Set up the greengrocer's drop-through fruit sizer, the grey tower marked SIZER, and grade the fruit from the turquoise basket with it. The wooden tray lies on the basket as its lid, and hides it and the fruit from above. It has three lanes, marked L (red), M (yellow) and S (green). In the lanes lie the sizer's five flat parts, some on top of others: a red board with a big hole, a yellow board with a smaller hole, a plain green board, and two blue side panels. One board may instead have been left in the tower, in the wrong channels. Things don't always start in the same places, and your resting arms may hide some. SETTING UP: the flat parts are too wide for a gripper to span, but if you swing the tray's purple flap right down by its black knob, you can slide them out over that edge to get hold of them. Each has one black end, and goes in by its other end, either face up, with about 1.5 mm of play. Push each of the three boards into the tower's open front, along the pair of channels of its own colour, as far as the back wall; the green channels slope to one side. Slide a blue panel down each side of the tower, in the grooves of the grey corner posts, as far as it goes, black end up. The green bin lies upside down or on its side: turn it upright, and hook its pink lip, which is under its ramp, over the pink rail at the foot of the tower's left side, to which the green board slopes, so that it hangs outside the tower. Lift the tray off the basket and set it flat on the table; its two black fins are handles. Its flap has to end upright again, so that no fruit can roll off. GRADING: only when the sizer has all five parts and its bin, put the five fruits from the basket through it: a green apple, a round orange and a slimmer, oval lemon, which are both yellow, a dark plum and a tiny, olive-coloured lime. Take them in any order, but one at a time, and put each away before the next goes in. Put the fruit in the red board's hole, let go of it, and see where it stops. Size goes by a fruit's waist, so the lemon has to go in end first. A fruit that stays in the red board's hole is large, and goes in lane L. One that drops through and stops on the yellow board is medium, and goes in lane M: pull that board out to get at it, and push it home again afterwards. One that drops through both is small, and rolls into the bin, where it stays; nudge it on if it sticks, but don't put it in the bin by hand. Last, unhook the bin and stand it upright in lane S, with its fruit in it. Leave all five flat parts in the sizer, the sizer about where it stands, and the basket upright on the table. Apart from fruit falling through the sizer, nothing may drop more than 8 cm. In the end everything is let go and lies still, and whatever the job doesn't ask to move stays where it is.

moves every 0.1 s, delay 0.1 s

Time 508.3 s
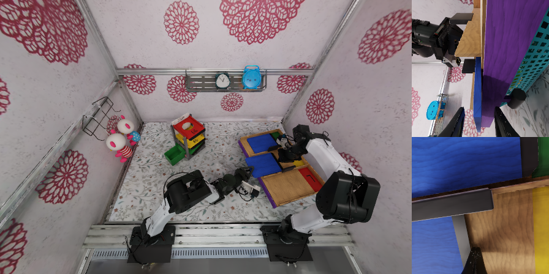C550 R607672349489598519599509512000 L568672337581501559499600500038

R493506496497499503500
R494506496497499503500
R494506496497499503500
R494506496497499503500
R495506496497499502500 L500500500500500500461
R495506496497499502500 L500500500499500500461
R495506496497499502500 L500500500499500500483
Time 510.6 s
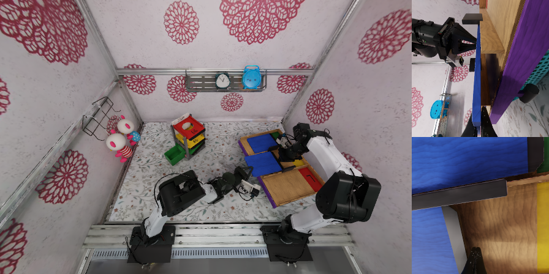C550 R605666348487598516599511513000 L566663335581500559499600501006

R495464494506507508540 L467464495
R489482488504508510524 L466480498498501502494
R485484490506510511500 L464487504
R485483494509511511500 L463489507500503500494
R484484498512512511500 L459490509501503499494
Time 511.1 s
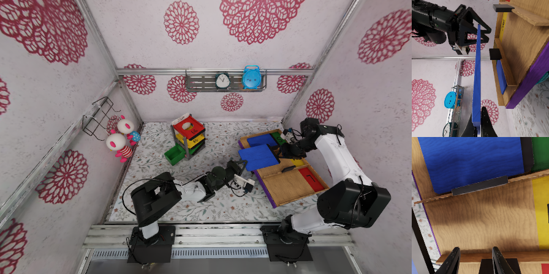C550 R601657345477595520597523506040 L553650336580499559500600501006

R484483502513512511500 L459492509501504499494
R483483505514512511500 L460491508501505499494
R482482507515512511500 L462490505501506499494
R482482507515512511500 L462491505501506499494
R483481508515513511500 L462493504500506499494
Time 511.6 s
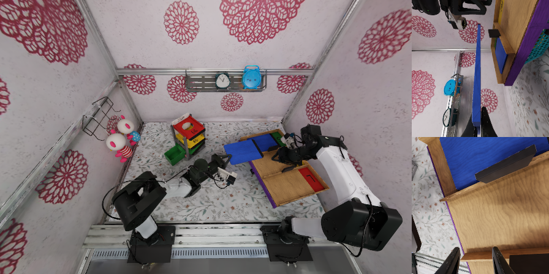C550 R592656340465589530592538495040 L535649344580501560499600500006

R483480509516513511500 L463495504500506500494
R484481510516513512500 L465494506500507500494
R484480511516513512500 L466494509500507500494
R486479512516513512500 L468494509500507500494
R483478513517514514500 L481496501500506500494
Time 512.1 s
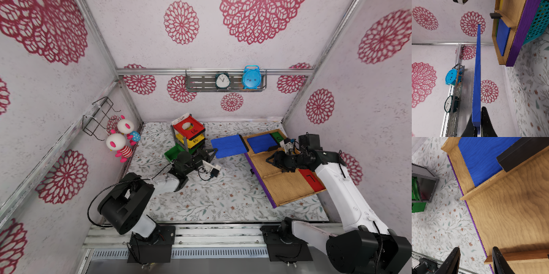C550 R584655337457580542585552487040 L520648351581501559499600500006

R480477512518516516500 L495495494500506500494
R478476513519518517500 L504494489501506499494
R479473515520519518500 L504493490501504499494
R482471519521521519500 L503493492501503499494
R486470522522523519500 L503493493
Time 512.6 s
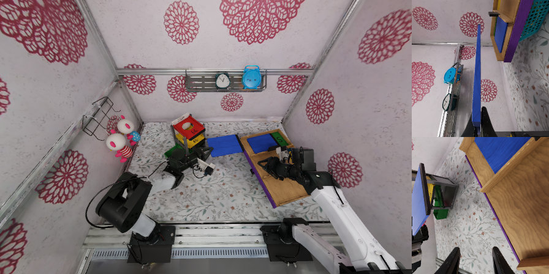C550 R572655333449566555570569482040 L514648353583502556499600499006

R488468524522525520500 L502494494
R489465525523526521500 L501498496
R492462526523527522500 L501501498
R494461527524527523500 L501503499
R496459527524528524500 L500503499
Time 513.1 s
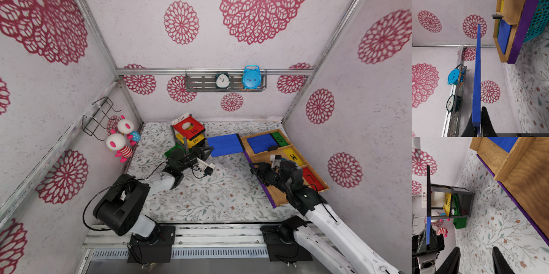C550 R561657332447549569551584479040 L515646352584500555500600501006

R496457526525529525500 L500503499
R503455524522525521500 L500503500
R506454523522524521500
R508456522520524520500
R505462517519521519500
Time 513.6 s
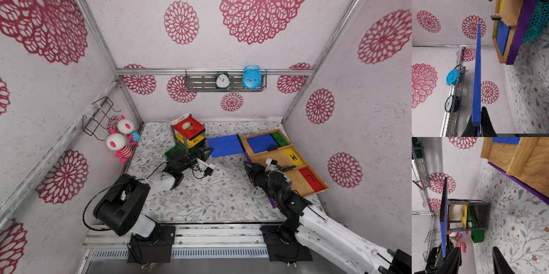C550 R553656336456529585529594483040 L515646351584501554500600500006

R507461515517518517500
R510460515517518517500
R509461513516517517500
R506466511515516516500
R506468510514516516500
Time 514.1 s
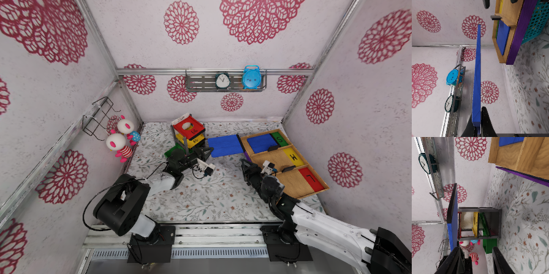C550 R550655337463517591517598489040 L515646351584501554500600500006

R508467510514515516500
R510467509513513514500
R513468508511512512500
R513469507510510510500
R512473506508509508500
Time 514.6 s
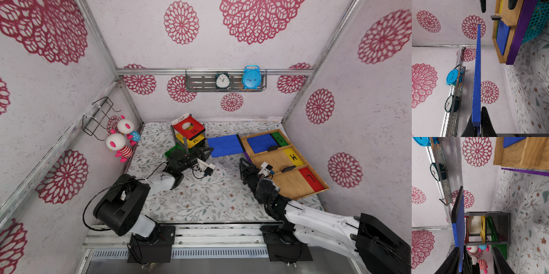C550 R548653338468509594509599493040 L515646351584501554500600500006

R511476506507508507500
R511477505507507507500
R509479505506506506500
R506482504505504505500
R503487502504503503500
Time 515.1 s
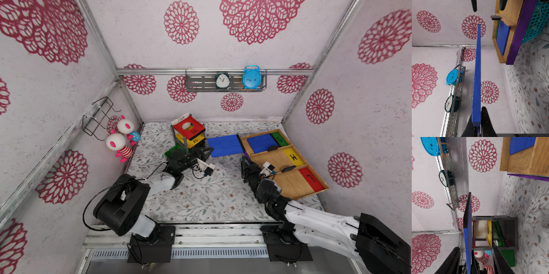C550 R550650339473504596504600497040 L515646351584501554500600500006

R501490501503501502500
R500493501
R499496501
R499499500
hold
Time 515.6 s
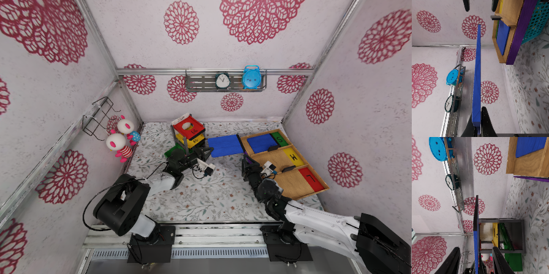C550 R551647340475500597500600500040 L515646351584501554500600500006

hold
hold
R499502500
R499502500
hold
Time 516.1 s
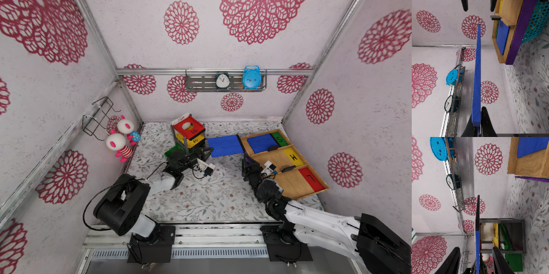C550 R551646340475500597501600501040 L515646351584501554499600500006

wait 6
R498502508
R497501517
R496501515
R494496515
R493493513502498503500
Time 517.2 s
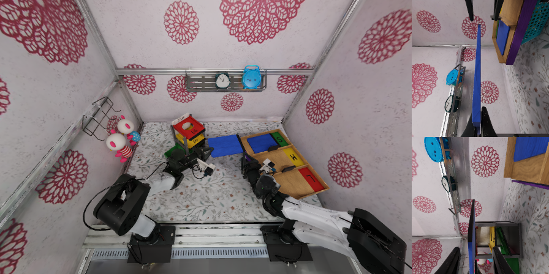C550 R551648344476502597503600498040 L515646351584501554500600500006

R494493515502498503500
R494494510501498503500
R494494508501498503500
R494494508502499503500
R495496510
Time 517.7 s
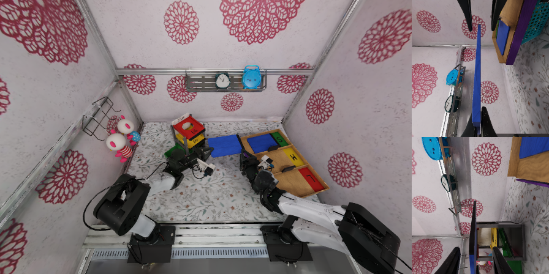C550 R550647348475502597503600499040 L515646351584501554500600500006

R496497510
R496495509
R496494508501499503500
R497495505
R498496503
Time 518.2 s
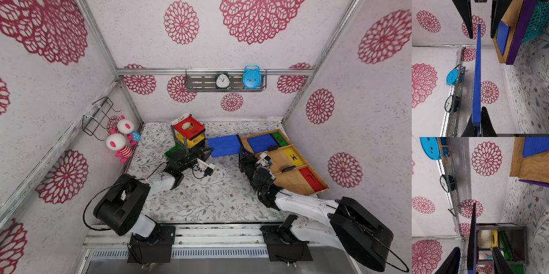C550 R549648351475502597503600499040 L515646351584501554500600500006

R498498502
R498498501
R498498501501500502460
R498499501500500502460
R499499501500500501484
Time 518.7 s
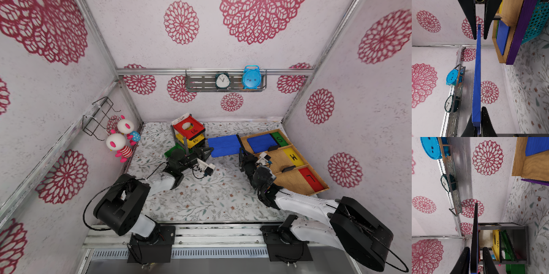C550 R549647352474501597502600499017 L515646351584501554500600500006

R499500501500500500495
R499500501500500500495
R499500501500500500495
hold
hold
